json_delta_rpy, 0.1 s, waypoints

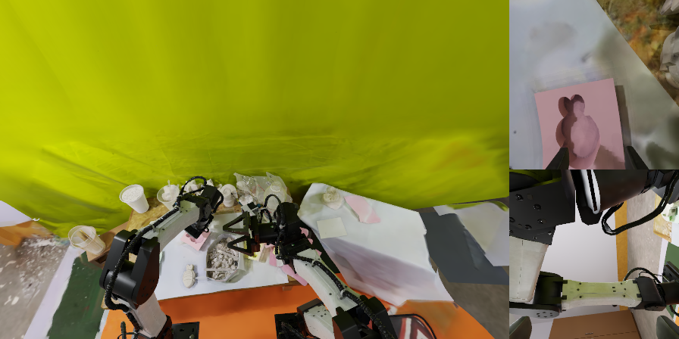R 213 2 255, -1 100 -4, -13 -4 -99, 91. L 341 151 71, 21 31 -93, 80 -59 -2, 42. Camera -55 -58 862, 65 -4 -76, -7 -100 -1

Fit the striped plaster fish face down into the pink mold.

{"right": {"position": {"x": 42.8, "y": 28.3, "z": 8.2}, "rotation": {"roll": 0.3, "pitch": -1.2, "yaw": -0.1}, "grip": 0.98}, "left": {"position": {"x": -57.6, "y": 10.6, "z": 7.7}, "rotation": {"roll": -7.8, "pitch": 10.6, "yaw": -21.3}}}
